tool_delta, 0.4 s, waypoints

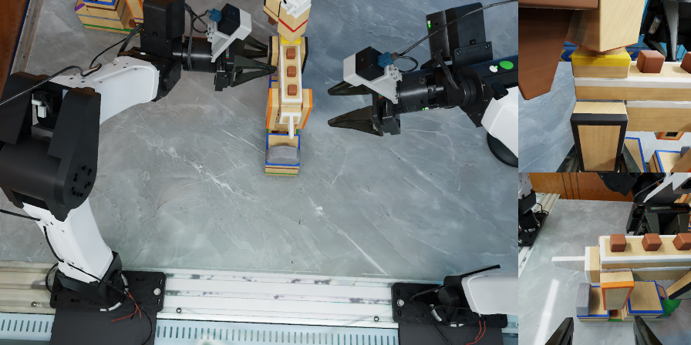R 126 580 305, -88 48 6, 4 -4 100, 48. L 21 624 416, 99 15 1, 1 0 -100, 31. Camera 792, 1 95 32, 100 -1 0

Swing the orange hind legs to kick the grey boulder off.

R501501499500500500501 L500507504494502500469
